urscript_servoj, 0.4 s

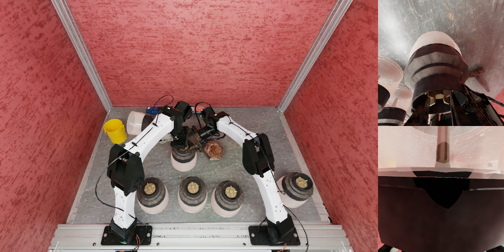R joints 28 140 120 -61 -74 98, 354 74 149, -41 87 -26, -90 -44 -3, 76. L joints -30 113 106 -73 6 -114, 354 79 150, 10 -18 -98, 99 -8 12, 32. Camera -116 59 882, 62 -1 -78, 0 -100 1
servoj([0.4821, 2.4354, 2.1018, -1.0569, -1.2909, 1.7084]) # right
rq_move(51) # right
servoj([-0.5231, 1.9652, 1.8577, -1.2680, 0.0994, -1.9870]) # left
rq_move(170) # left

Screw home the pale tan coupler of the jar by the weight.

servoj([0.4850, 2.4313, 2.0998, -1.0731, -1.2615, 1.7124]) # right
rq_move(98) # right
servoj([-0.5251, 1.9628, 1.8544, -1.2648, 0.0972, -1.3270]) # left
rq_move(172) # left
